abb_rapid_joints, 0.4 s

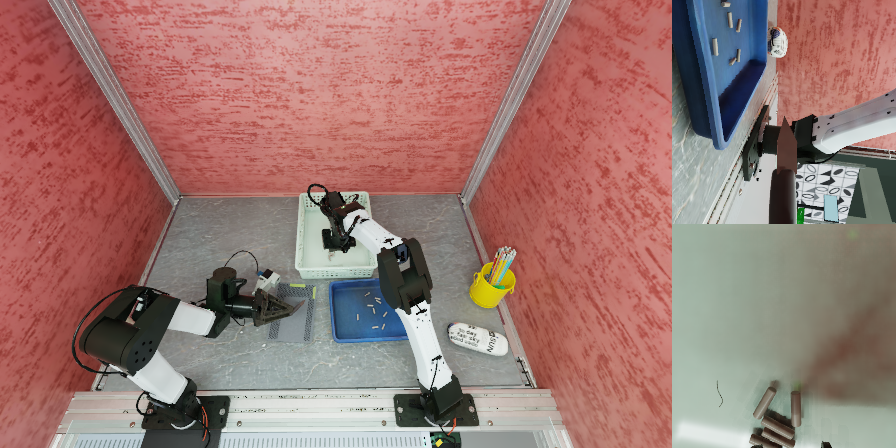R joints 27 136 116 -54 -1 19, 469 -60 42, 25 14 -96, 16 -98 -10, 24. L joints -18 95 22 46 74 -65, 217 65 105, -6 -99 -13, 1 -13 99, 10. Camera -133 -58 888, 64 -1 -77, -1 -100 0
T_ROB_R: MoveAbsJ [27.5,135.5,116.0,-53.9,-0.6,19.0], vmax, fine, tool0;
T_ROB_R: g_MoveTo 23.7;
T_ROB_L: MoveAbsJ [-17.8,95.2,22.2,45.9,73.8,-64.9], vmax, fine, tool0;
T_ROB_L: g_MoveTo 9.5;

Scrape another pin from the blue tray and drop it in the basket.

T_ROB_R: MoveAbsJ [28.0,127.4,114.5,-61.9,0.2,20.6], vmax, fine, tool0;
T_ROB_R: g_MoveTo 23.8;
T_ROB_L: MoveAbsJ [-17.8,95.4,22.0,46.1,73.2,-64.8], vmax, fine, tool0;
T_ROB_L: g_MoveTo 0.0;
